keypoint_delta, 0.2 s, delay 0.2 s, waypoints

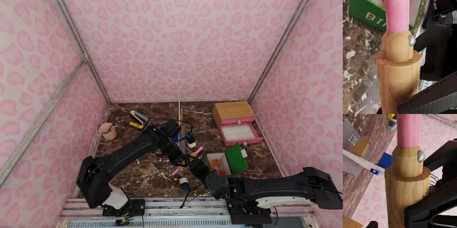R 81 673 280, -51 22 83, -43 -90 -2, 47. L 47 682 266, 58 78 -24, 33 -50 -80, 27. Camera 873, -1 77 64, 100 2 0

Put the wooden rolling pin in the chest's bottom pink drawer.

R500500500488472502514526502 L500500500497505508503495492
